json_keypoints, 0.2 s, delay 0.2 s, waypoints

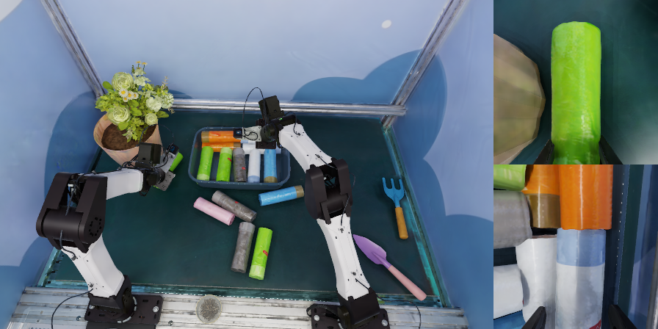R 569 -49 79, 50 29 -82, 85 2 53, 54. L 427 290 28, 58 9 -81, -35 -87 -35, 34. Camera -96 -42 870, 56 4 -82, 5 -100 -1
{"right": {"points": [509.7, -83.5, 176.9, 538.0, -49.4, 59.4, 600.9, -47.9, 98.3]}, "left": {"points": [358.0, 278.9, 125.6, 417.8, 266.2, 18.8, 436.8, 313.6, 37.7]}}

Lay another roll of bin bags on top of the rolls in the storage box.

{"right": {"points": [426.6, -194.4, 241.3, 409.3, -138.4, 128.9, 487.4, -128.9, 151.4]}, "left": {"points": [318.2, 258.2, 217.4, 376.9, 241.4, 111.3, 397.5, 281.4, 127.1]}}
